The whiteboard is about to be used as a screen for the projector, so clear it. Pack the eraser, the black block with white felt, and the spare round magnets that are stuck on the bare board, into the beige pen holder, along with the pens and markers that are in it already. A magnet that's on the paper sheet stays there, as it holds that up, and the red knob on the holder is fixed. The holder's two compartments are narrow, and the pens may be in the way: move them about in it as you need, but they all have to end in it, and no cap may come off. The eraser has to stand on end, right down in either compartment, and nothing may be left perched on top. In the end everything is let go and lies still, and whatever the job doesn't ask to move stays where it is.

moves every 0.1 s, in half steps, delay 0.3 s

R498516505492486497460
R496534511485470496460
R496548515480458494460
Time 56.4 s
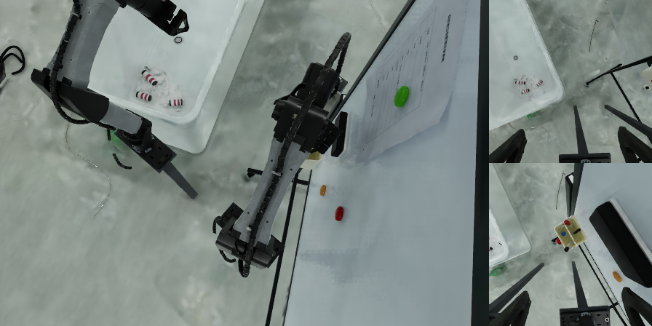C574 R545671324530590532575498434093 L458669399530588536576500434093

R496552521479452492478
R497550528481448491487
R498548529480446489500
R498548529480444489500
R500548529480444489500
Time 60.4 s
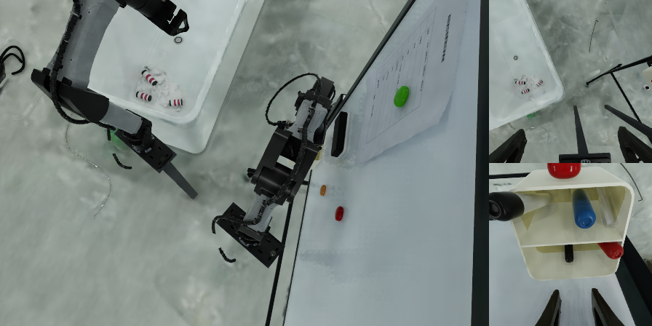C574 R565735338534594494523498597033 L458669399530588536576500434093

R499510487492498501500
R500506489494500501500
R499504492
R499502492
R498500495
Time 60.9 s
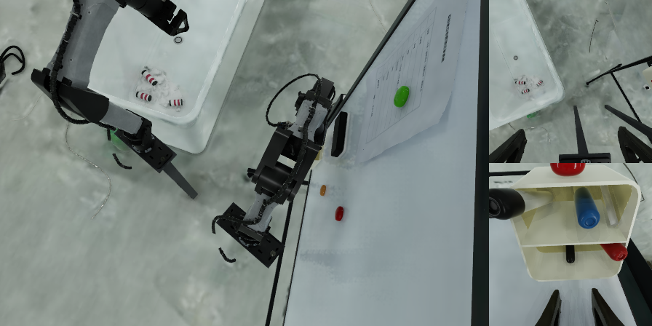C574 R565736337535594492522500597033 L458669399530588536576500434093

hold
hold
hold
hold
hold
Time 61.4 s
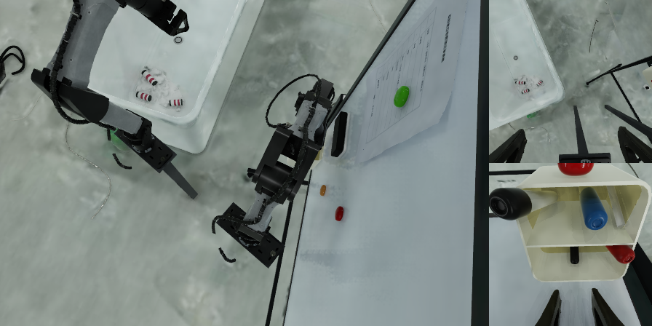C574 R565736336534593491523502597033 L458669399530588536576500434093

R507518501
R513538501
R516560502
R517570503
R514558511
R514546516507496497500
R513532518507496497500
R509526516507496497500
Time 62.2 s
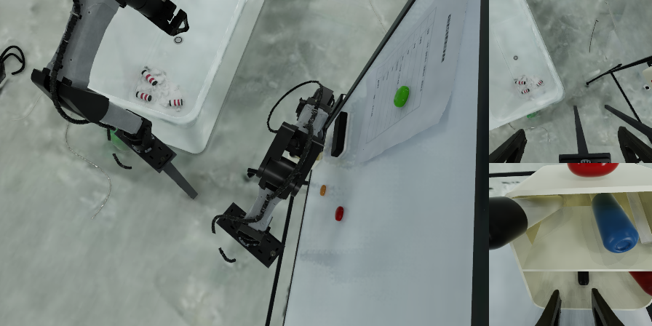C574 R566748333533594487524505597033 L458669399530588536576500434093

R508518514505498498500
R505510511
R505504511504498500476
R504502509504498500476
R503502507503498501487
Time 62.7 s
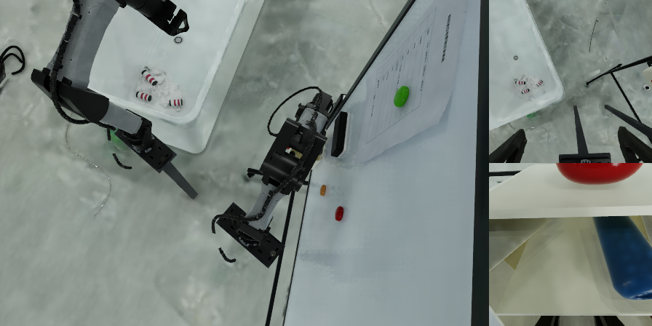C574 R567751334534593489523503597033 L458669399530588536576500434093

R501502508503498501495
R501502508
R501502506
R502496510502500499504
R503492512
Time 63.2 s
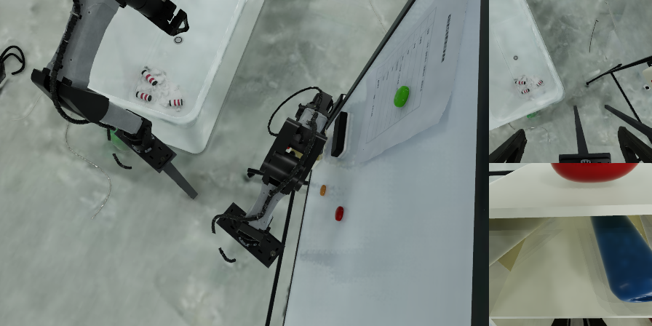C574 R567751335534593490523502597013 L458669399530588536576500434093

R504488518
R504486524500500500500
R505484522
R507486521497500499500
R507490521
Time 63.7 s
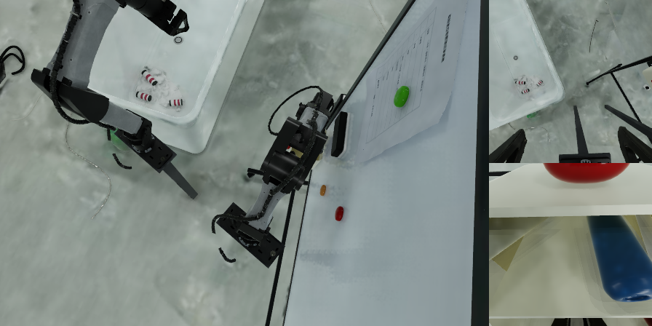C574 R568751336533594489522503597013 L458669399530588536576500434093

R507490525498502496500
R508496523
R508500523
R507500521505502496500
R506498519506502495500
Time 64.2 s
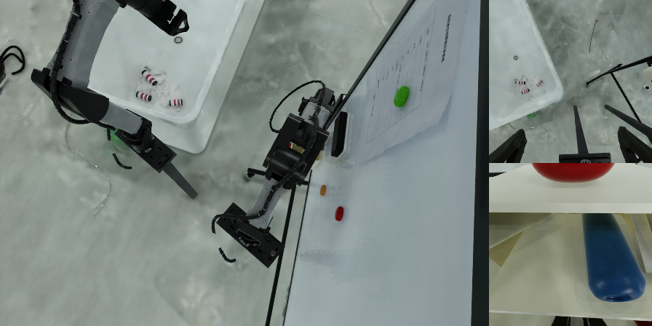C574 R568752337531594485522508597013 L458669399530588536576500434093

R506498519506502495500
R506498519506502495500
R506498519506502495500
R506498519506502495500
R506498519506502495500
R507498516506502495500
R505500511505502496500
R503500503
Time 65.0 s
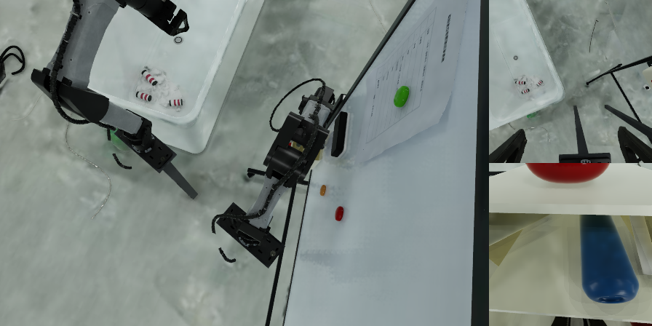C574 R568751338532594485521508597013 L458669399530588536576500434093

hold
hold
hold
R501500497500500500514
R501500497500500500510
